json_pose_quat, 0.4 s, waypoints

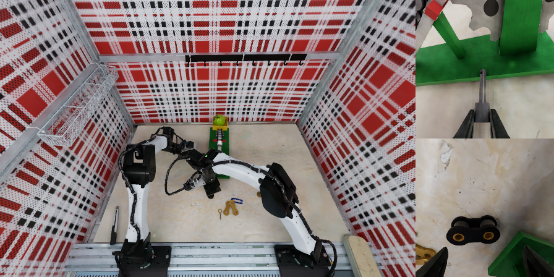R 279 55 59, 5 3 -100, 93 37 6, 86. L 474 128 48, 6 -87 -48, -97 7 -25, 17. Camera -50 52 806, 64 0 -77, -1 -100 -1
{"right": {"position": [0.279, 0.055, 0.059], "rotation": [0.014, 0.563, 0.826, 0.026], "gripper": 0.086}, "left": {"position": [0.474, 0.128, 0.048], "rotation": [0.290, 0.541, -0.670, 0.417], "gripper": 0.017}}

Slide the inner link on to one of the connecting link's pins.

{"right": {"position": [0.269, 0.045, 0.053], "rotation": [0.002, 0.558, 0.830, -0.006], "gripper": 0.085}, "left": {"rotation": [0.289, 0.542, -0.670, 0.417], "gripper": 0.003}}
